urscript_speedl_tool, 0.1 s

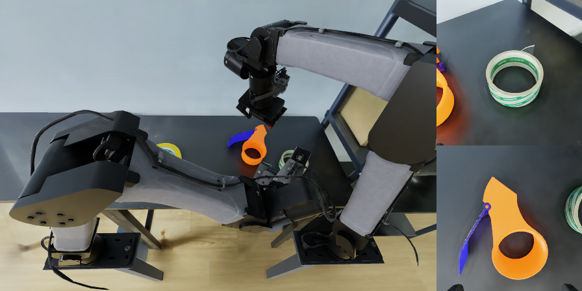R 132 393 411, 19 96 21, 75 -1 -66, 69. L 191 451 255, 48 48 73, 83 2 -56, 92. Camera 551, 1 78 62, 100 -2 0

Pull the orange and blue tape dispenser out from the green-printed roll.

speedl(in_tool([0.012, -0.014, 0.069, 0.07, -0.47, -0.20]), a=5) # right
rq_move(62) # right
speedl(in_tool([0.000, 0.000, 0.000, 0.00, 0.00, 0.00]), a=5) # left
rq_move(0) # left
